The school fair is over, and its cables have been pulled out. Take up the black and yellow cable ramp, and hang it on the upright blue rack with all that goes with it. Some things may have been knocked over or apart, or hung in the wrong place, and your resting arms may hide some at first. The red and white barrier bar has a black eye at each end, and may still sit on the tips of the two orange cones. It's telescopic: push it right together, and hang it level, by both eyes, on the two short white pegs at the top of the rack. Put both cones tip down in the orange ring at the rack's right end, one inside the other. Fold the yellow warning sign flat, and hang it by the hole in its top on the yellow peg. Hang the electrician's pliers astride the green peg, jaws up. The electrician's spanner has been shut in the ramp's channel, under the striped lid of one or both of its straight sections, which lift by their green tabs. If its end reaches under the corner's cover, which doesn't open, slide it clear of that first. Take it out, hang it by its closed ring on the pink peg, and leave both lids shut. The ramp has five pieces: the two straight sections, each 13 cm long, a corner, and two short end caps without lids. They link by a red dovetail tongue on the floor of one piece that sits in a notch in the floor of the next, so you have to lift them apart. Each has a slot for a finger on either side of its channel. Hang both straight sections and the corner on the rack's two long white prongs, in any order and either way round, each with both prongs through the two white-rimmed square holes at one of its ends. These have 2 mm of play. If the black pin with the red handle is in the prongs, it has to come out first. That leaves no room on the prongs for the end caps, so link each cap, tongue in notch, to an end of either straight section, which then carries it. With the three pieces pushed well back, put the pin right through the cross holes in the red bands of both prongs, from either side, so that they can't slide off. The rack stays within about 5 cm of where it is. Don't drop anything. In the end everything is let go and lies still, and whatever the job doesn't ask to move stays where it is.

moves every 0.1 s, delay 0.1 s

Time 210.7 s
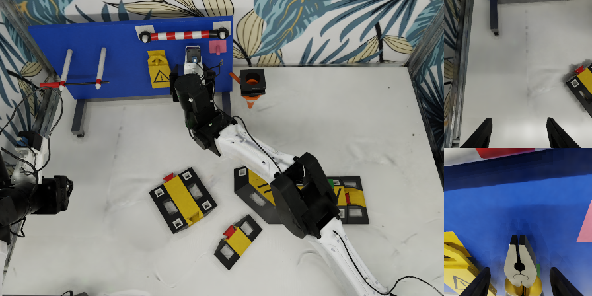C561 R474670404484517597598513514064 L409663319501582557600500498058

R502520500495501496500
R502521500495501496500
R502520500495501496500
R501518500496500496500
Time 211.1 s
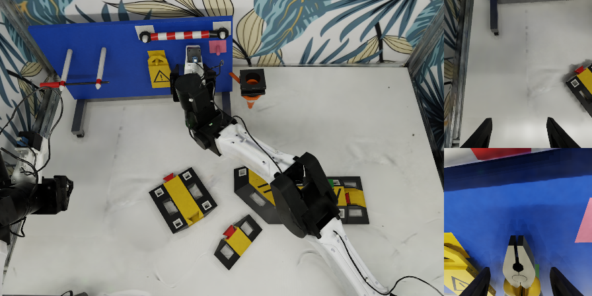C561 R474671404485518597598512513064 L409663319501582557600500498058

R500516500497500497500
R499513500498500498500
R499512500
R499510500
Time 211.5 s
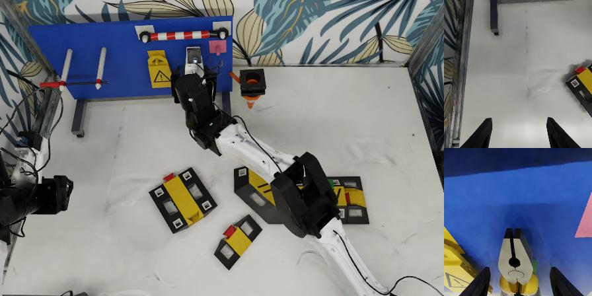C561 R475673404486521597599510512064 L409663319501582557600500498058

R499506500
hold
hold
hold
